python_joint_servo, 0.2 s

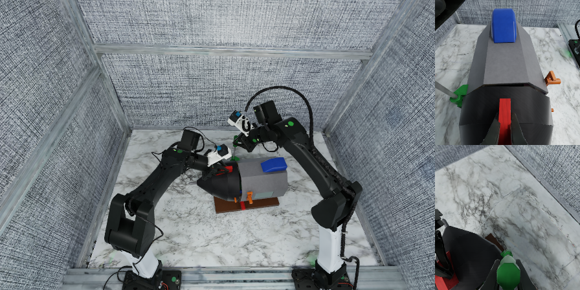R joints 29 118 128 -59 -18 -19, 436 -2 271, 38 57 -73, 82 -57 -2, 18. L joints -18 98 79 -36 53 49, 342 42 216, 7 -87 -49, -100 -8 0, 11. Camera -92 98 900, 63 -3 -78, -1 -100 3
right.servo_j([0.500, 2.060, 2.226, -1.033, -0.322, -0.339])
right.gripper.move(0.018)
left.servo_j([-0.323, 1.713, 1.378, -0.621, 0.923, 0.847])
left.gripper.move(0.011)

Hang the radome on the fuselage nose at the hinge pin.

right.servo_j([0.501, 2.042, 2.206, -1.014, -0.322, -0.338])
right.gripper.move(0.004)
left.gripper.move(0.000)
